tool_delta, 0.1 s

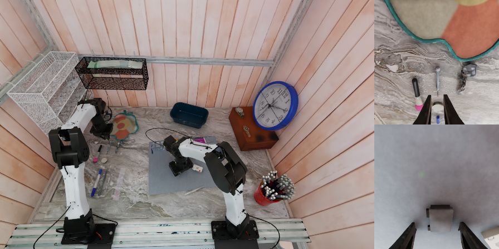R 4 838 376, 1 100 -1, 85 -1 52, 58. L -419 786 544, 0 100 -3, 100 0 1, 16. Camera 853, 3 77 64, 100 -4 0

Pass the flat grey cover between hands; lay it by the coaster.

R499500502500500500499 L500500492500502500499
